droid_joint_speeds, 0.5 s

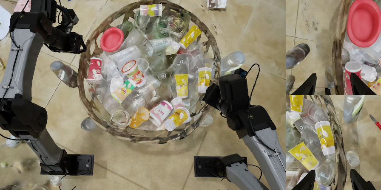R joints 16 64 51 -49 9 42, 266 -259 353, 50 -1 -87, -41 -89 -22, 60. L joints -2 118 115 -76 15 6, 436 254 368, 17 -26 -95, -18 -96 23, 59. Camera 86 -9 1085, 23 2 -97, 1 -100 -2

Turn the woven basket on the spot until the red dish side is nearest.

[0.05, -0.02, -0.05, 0.02, 0.04, 0.08, 0.35, -0.01, 0.06, 0.04, 0.00, 0.00, 0.03, 0.35]
